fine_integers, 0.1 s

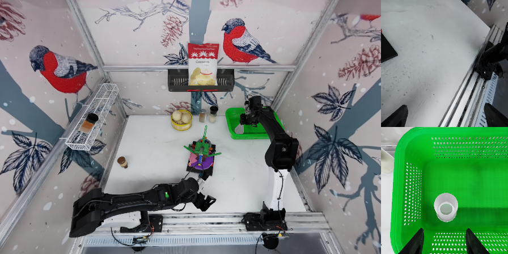R 552 -298 149, 50 0 -87, 1 -100 0, 52. L 103 -13 129, 23 -75 -62, -75 -54 39, 90. Camera -127 74 901, 65 -1 -76, -1 -100 1
55188,-29844,14925,30332,177,8140,5161,10336,-1321,12927,21705,-8714,7097,9031

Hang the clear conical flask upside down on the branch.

55188,-29844,14925,30332,177,8139,5172,10248,-1984,13771,21266,-8563,7149,9027
